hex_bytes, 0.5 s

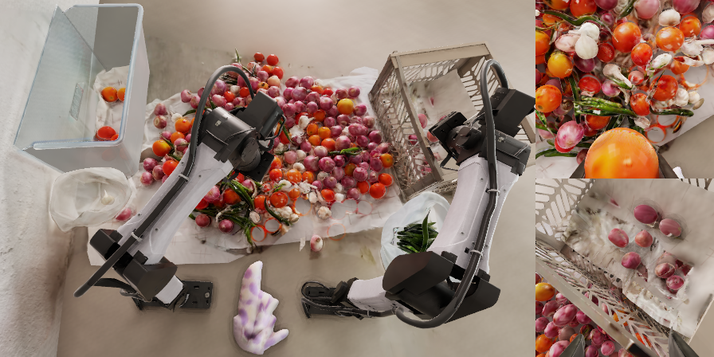R 449 578 327, 33 77 55, 68 22 -70, 57. L -29 606 254, 11 97 20, 87 1 -49, 40. Camera 837, 1 94 34, 100 -1 0

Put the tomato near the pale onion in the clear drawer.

8008008008008008006207D55136E48818B3653976
